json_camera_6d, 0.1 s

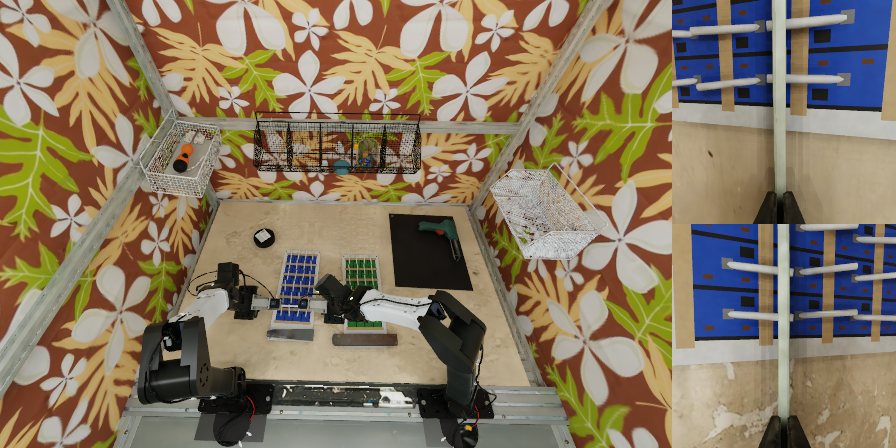R -35 277 902, -38 31 87, 4 -94 35, 5. L -255 273 917, 30 35 89, -5 93 -35, 5. Camera 909, 1 -62 -78
{"right": {"position": [-0.035, 0.277, 0.902], "rotation": [-0.925, -0.169, -0.342, 0.043, -0.937, 0.347], "gripper": 0.005}, "left": {"position": [-0.255, 0.273, 0.917], "rotation": [0.952, -0.066, -0.297, -0.045, 0.934, -0.353], "gripper": 0.005}}

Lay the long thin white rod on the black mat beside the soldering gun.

{"right": {"position": [-0.021, 0.253, 0.890], "rotation": [-0.941, -0.154, -0.302, 0.036, -0.931, 0.362], "gripper": 0.000}, "left": {"position": [-0.245, 0.250, 0.900], "rotation": [0.940, -0.091, -0.330, -0.042, 0.927, -0.374], "gripper": 0.000}}
